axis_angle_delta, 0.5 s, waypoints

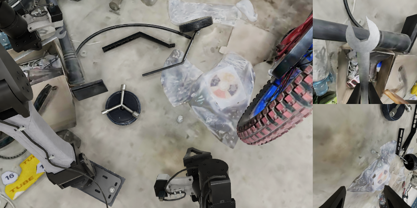R 161 -56 142, 45 38 -81, 62 52 59, 61. L 254 477 174, 7 -7 -100, -56 -83 2, 12. Camera 90 17 851, 23 11 -97, 45 -89 0

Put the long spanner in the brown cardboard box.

right position: 0.0 0.0 0.0; gripper: 6.0
left position: -4.3 4.3 0.1; rotation: -0.14 -0.18 -0.97 10.7; gripper: 0.0
